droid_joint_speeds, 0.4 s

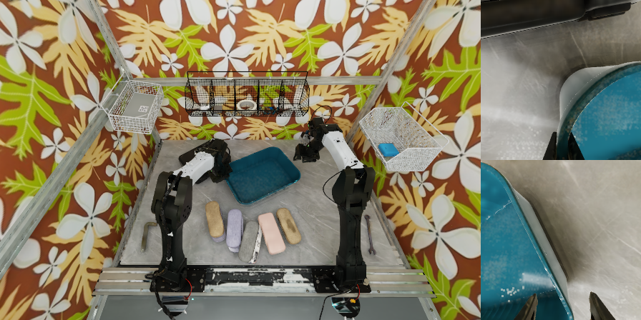R joints 4 134 131 -74 -15 7, 499 -217 115, 18 28 -94, 2 -96 -28, 48. L joints -17 117 91 -48 7 -47, 427 147 67, 23 -20 -95, 44 -85 29, 8. Camera -117 63 864, 64 1 -77, 0 -100 -1

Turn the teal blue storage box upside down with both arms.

[0.00, 0.00, 0.00, 0.00, 0.00, 0.00, 0.49, 0.03, 0.41, 0.66, -0.34, 0.12, 0.49, 1.00]
